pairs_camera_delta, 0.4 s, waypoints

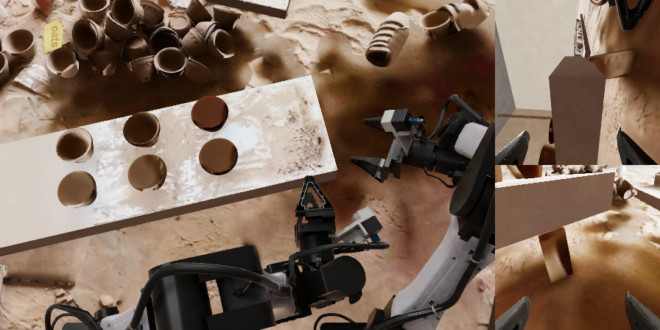R 234 -49 899, -88 -25 41, 41 -83 37, 87. L 112 48 802, -4 -90 43, 10 42 90, 82. Camera 859, 0 -38 -93

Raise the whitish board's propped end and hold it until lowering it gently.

R: position x=-2 y=-6 z=-2 rotation rx=+1.7 ry=-0.8 rz=+0.3 | L: position x=+9 y=+1 z=-2 rotation rx=+0.8 ry=-0.9 rz=-1.0 grip=-1
